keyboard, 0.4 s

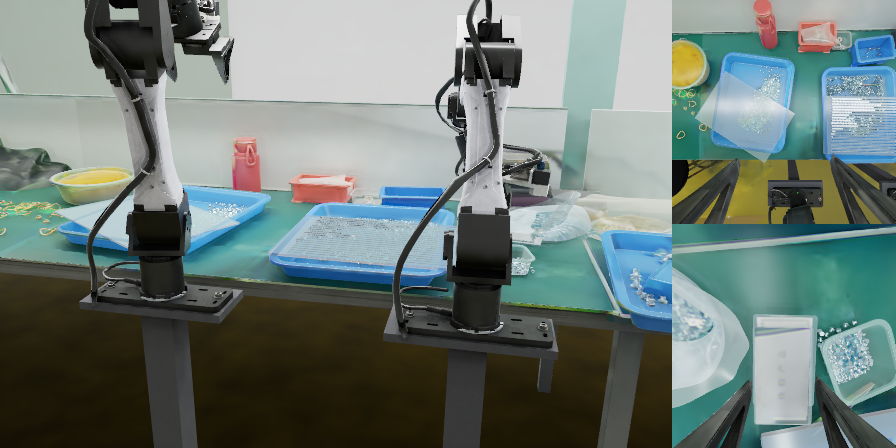R 306 375 1134, 32 92 -20, -36 -8 -93, 63. L -243 94 1163, 10 88 46, 97 1 -23, 92. Camera 418, 0 30 95, 100 0 0

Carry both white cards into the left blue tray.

R> r8 s3 x4
